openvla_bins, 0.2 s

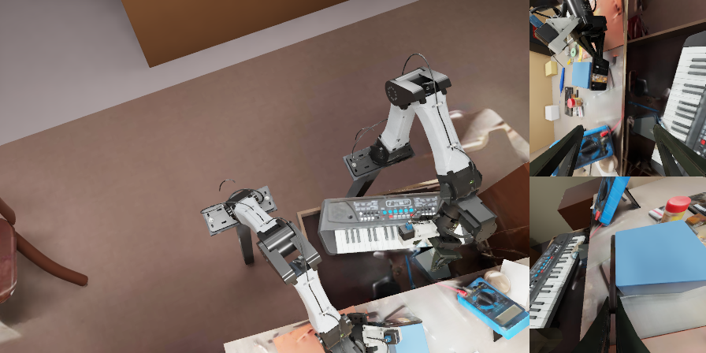R 311 399 1248, 81 -5 58, 15 98 -12, 8. L 414 199 1208, -26 79 55, -25 -61 75, 92. Camera 1486, 0 -33 -94

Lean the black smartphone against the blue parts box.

127 128 129 128 128 130 61 128 128 128 128 128 128 255
